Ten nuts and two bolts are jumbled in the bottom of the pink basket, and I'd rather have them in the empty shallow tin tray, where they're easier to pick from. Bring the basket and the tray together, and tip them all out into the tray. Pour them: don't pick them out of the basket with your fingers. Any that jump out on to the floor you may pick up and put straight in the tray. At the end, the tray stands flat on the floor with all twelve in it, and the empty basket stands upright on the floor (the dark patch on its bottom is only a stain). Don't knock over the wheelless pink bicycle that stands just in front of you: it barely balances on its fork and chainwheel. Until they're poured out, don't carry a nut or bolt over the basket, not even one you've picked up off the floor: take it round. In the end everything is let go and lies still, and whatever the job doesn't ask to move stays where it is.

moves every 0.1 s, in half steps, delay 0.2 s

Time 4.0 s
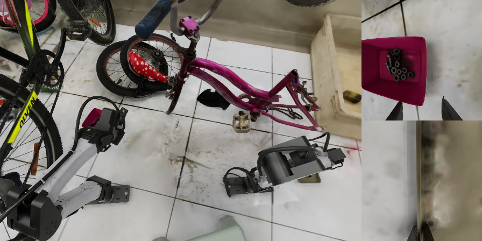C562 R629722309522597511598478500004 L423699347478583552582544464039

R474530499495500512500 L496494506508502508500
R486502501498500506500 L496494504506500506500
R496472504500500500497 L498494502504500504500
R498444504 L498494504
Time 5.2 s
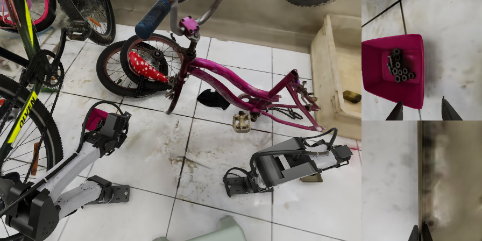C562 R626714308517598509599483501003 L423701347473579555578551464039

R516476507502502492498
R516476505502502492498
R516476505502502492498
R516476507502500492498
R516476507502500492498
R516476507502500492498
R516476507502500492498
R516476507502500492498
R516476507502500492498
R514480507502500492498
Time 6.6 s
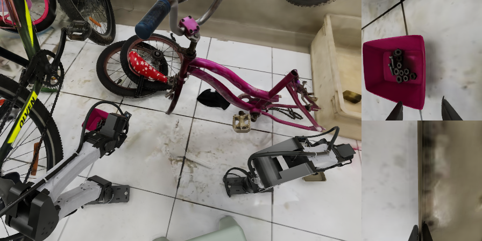C562 R628711308520597510598480501003 L423701347473579556578552465039

R502496502
R502496502
R502496502
R502496502
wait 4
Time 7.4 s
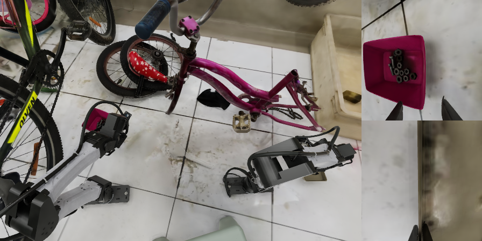C562 R628711308520597510598480501003 L423701347473579556578552465039

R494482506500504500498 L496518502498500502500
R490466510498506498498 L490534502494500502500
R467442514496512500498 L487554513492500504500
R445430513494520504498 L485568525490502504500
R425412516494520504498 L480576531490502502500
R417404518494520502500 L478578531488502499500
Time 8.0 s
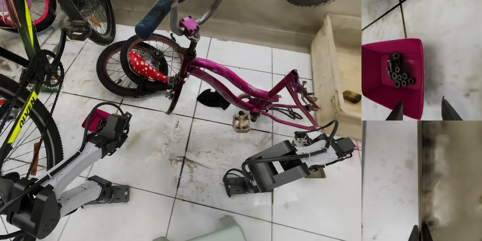C562 R623704311518598510598482500001 L422705350473577558578553466039

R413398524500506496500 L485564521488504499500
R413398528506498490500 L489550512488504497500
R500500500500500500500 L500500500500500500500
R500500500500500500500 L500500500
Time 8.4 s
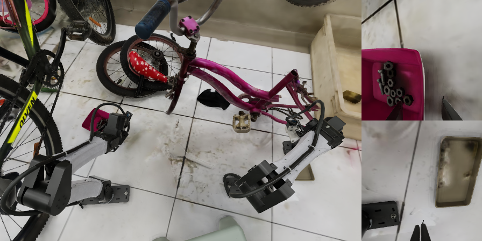C562 R606686315516598509599484502000 L419715356471577557577554466039

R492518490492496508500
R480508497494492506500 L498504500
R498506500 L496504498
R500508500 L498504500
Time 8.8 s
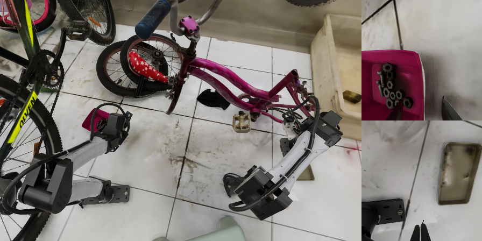C562 R603683316517598510599483503000 L419715356471577557577554466039

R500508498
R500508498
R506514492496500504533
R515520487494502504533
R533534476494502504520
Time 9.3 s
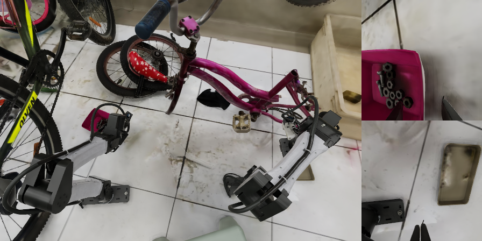C562 R603683316517598511598483503006 L419715356471577557577554466039

R550546466494502504500
R556576461494500506500
R556600463494496508500
R535624478494492510500
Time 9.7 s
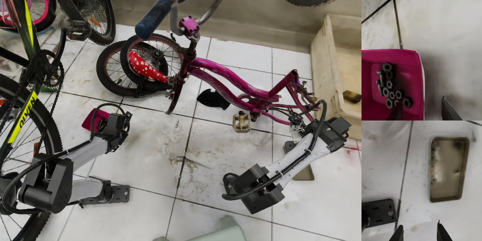C562 R610684313522597511598478497032 L419715356471577557577554466039

R514638491493490512500
R498642498493492514500
R494638498493496514500
R488624495493498516500
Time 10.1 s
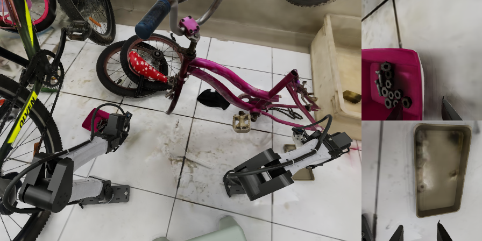C562 R620702311523597510597477498032 L419715356471577557577554466039

R484612491493498514500
R480586491493498514500
R477568489493498514500
R479548489496498510488
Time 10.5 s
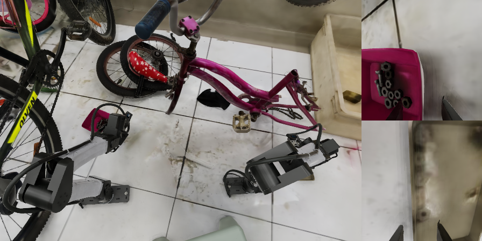C562 R623718313522597510597478498032 L419716356471577557577554466039

R477540489496498510488
R475536489496498510480
R475538487493498512486
R473538487493498512488
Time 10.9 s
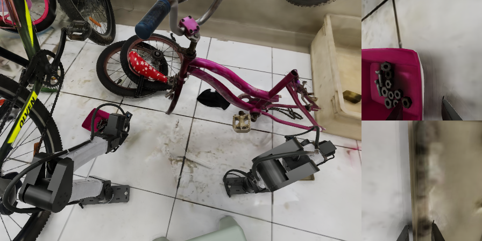C562 R624722313522597510598478498017 L419716356471577557577554466039

R473540487493498512495
R469542484493498514500
R465544484493498516500
R476518491496498510500
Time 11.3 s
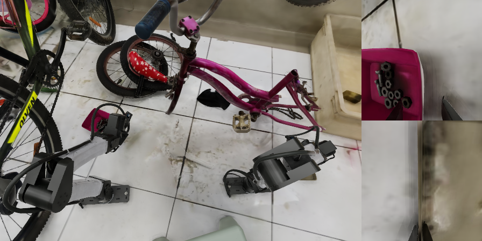C562 R625722313524597510597476498003 L419716356471577557577554466039

R488490495498498504498
R488462495
R492436498
R500446500500498498498
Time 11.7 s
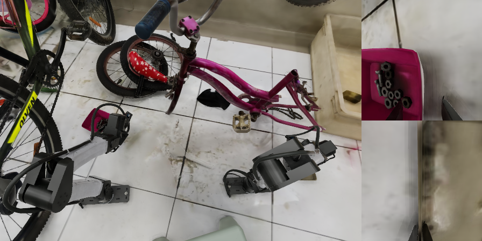C562 R624721313522597510598478498003 L419716356471577557577554466039

R500468498500498500498
R494494496
R494502496
hold
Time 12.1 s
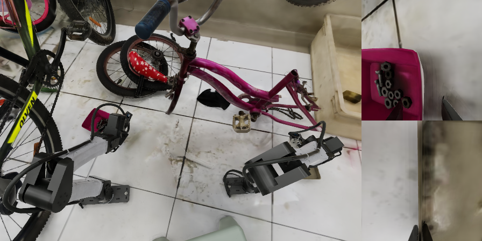C562 R623713312521597509598479498003 L419716356471577557577554466039

hold
R496484504500502500498 L500498506498502498500
R492466508500504498498 L500496510
R473438515500510500498 L501498512496504496500
R453422514498518504498 L505498516496506494500
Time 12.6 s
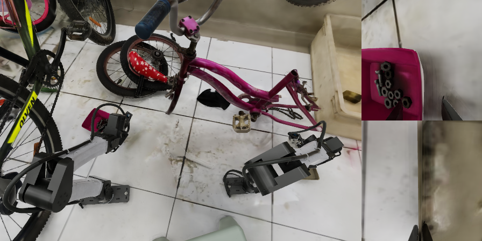C562 R621711312519598509598481499003 L418716356471577556577554466039

R435404517500518502498 L507500512496506494481
R427392521502516498498 L510500510498506496481
R425384526508502492498 L512500511500506496478
R422384530512492491498 L510498510500504496487
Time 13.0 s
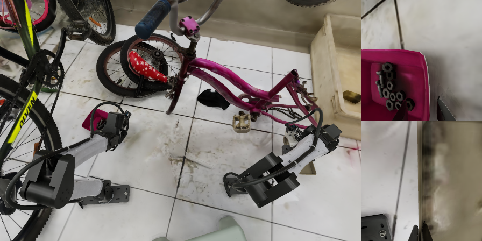C562 R610697315515599508599485498003 L417716357470578555577553466025

R422390530521476489498 L510498510500504496488
R422394532527466487498 L508496510500504496495
R427412527531456487498 L508496510
R431428523531450489498 L506498510
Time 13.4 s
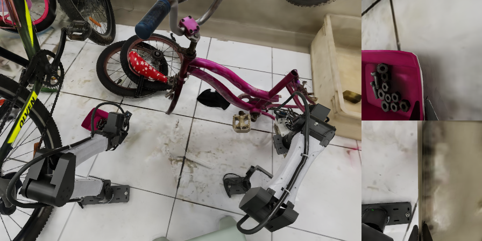C562 R594676320517597518597481512003 L418717357471579554577552465004

R437450515524446493498 L507478512504504496500
R439462513518440493498 L507458512508504494497
R439474509514436493498 L508434510508504494497
R440478507514432493498 L507410512510504494497
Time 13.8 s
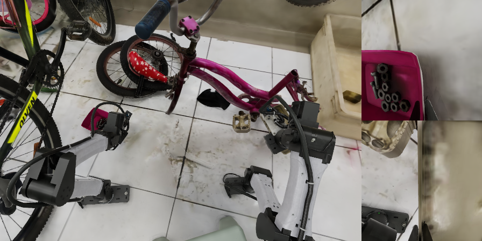C562 R581663323513590542588470537003 L418717357472579554578552464004

R440482505514430493498 L507418516510502496497
R440484507514428491498 L507440514508502498497
R438492507512426491498 L506466508
R438498503510426490498 L504474506506502500497
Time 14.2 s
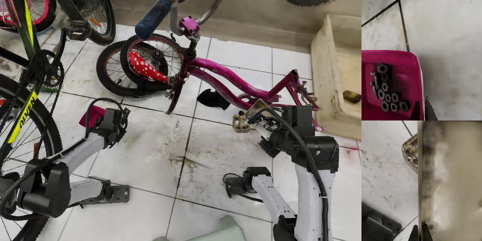C562 R571659323498586551567463564003 L418709356473580553578551463004

R436512499507426488498 L503472512508502498497
R434524497503424488498 L503472512508502498497
R430536497499426484498 L503472512508502498497
R428542499497426482498 L503472512508502498497
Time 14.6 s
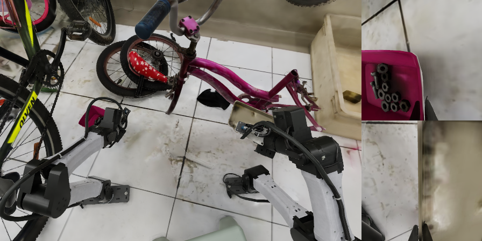C562 R560658323479583552534456583003 L418709356473581552578550462004

R422550496495426482498 L503472512508502498497
R420558496493428478498 L504474510508502498497
R415574486491426476498 L504484506
R411584482491426476498 L502494502
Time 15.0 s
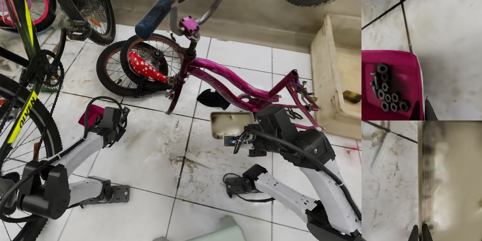C562 R548661321464583542495454588003 L419707356473580554578551463004

R407608474487430471498
R405624469485432469498
R414640466486442465498
R424648464488450467498
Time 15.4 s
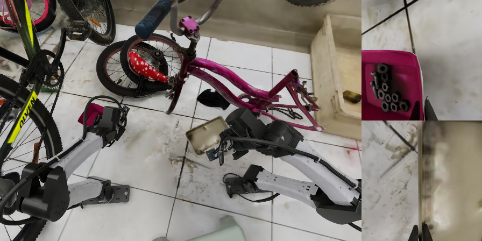C562 R532673319460589524456459580003 L419706357473579555578551464004

R436654465489458469498
R446656465491464472498
R463654468493472476498
R479652471495478478498
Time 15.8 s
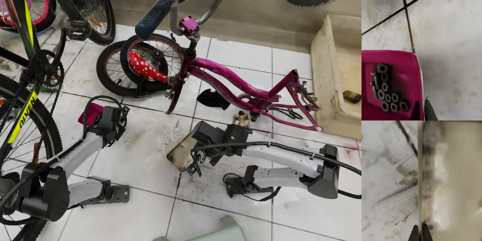C562 R515694314468594508430471566003 L419706357474579555578551464004

R501626480495486482498
R515604485497492484498
R516568493498496490498
R510546498500500496498
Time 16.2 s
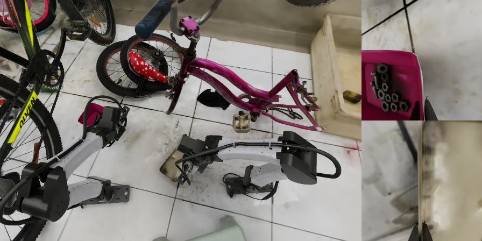C562 R508715311474596504422477558003 L419706357474579555578551464004

R512532499
R518530497500500494498
R522530495498500490498
R522528495498500490498
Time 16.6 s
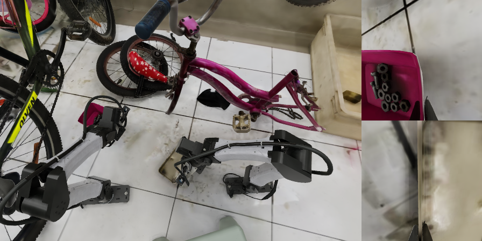C562 R507718312472596504422475558003 L419706357474579555578551464004

R520526495498500490498
R520526497498500492498
R520526497498500492498
R520526495498500492498
R520526497498500492498
R520526495498500492498
R520526495498500492498
R520526497498500492498
R520526497498500492498
R520526495498500492498
R520522497498500492531
R520520497500500492531
R518516497500500494519
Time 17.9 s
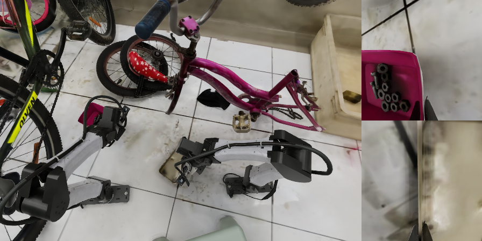C562 R507719312472596504422475558008 L419706357474579555578551464004

R518512497500500494500
R516496499
R516478501500500498500
R514454503
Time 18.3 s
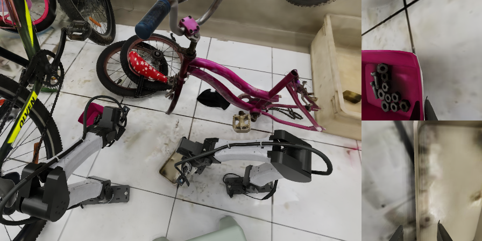C562 R507719311473596504422476558033 L419706357474579555578551464004

R512436505
R526418507500512504500
R539406514496526504500
R547410522492548508500
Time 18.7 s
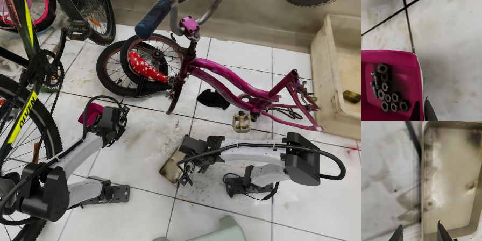C562 R511710311474596503422477558033 L419706357474579555578551464004

R547422526488564509500
R547442524484574507500 L514492501500502500497
R547454524482580507500 L526486499500504498497
R545460524482582509500 L555480489500510498497
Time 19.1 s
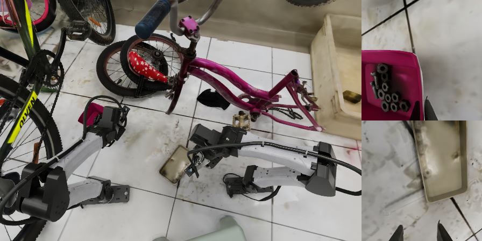C562 R519695313472596506437477575033 L419706357474579555578551463004

R547462524484582509500 L577480478498514498497
R545462522484582509500 L600486463494520500497
R543464522483582511500 L612490455490520502497
R543466522485582511500 L619488448492520502497
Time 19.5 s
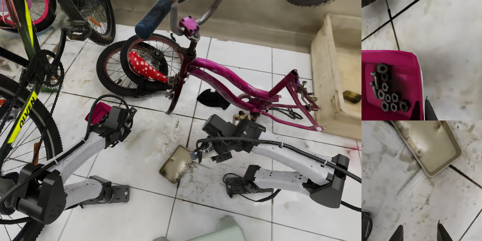C562 R528687317472595510473482595033 L429703354480581555574549454004

R543468520485582513500 L619486448494518502497
R543468520487582513500 L617486442496518504497
R543468520487582513500 L613484439496516504497
R545470520489582516500 L613484435498514504497
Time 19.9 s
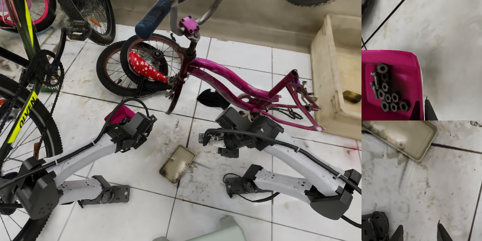C562 R536680320471594516514487598033 L451699344491585552563545437004

R545470522489582516500 L611484435500512502497
R545470520491580516500 L609484431502510502497
R545470520491580516500 L607484431504508500497
R547470518493582516500 L608486429504504498497
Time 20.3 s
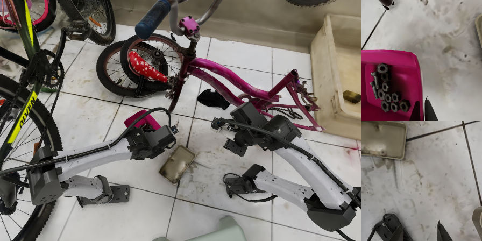C562 R543674323472593524554494584033 L473695331499587549552543426004

R547470518495582518500 L606488427504502496497
R549472518495582518500 L604490423502496492497
R551472518497582518500 L604494421501492488497
R549470516497580518500 L604498419495482482497
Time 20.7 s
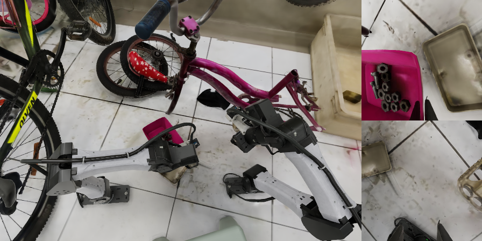C562 R550667325473590534582503556033 L493690318506588548546540421004

R551472516497580518500 L604502417489476477497
R547474514499574516500 L598512419479468473497
R543478512499568516500 L592520418471464471497
R533494512496552510500 L576530428467460474497
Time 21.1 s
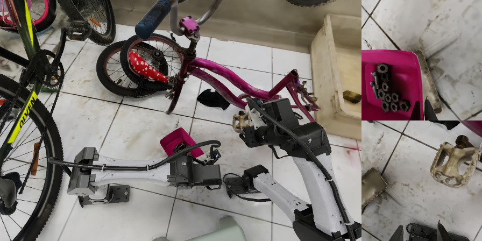C562 R557661326478587544597514520033 L513686304516588545554530421004

R523508513492538506500 L567536433463458476497
R516514511492524502500 L553540442465462482497
R514514509494516498500 L544540450467466486497
R512514509494510496500 L526536465474472493497
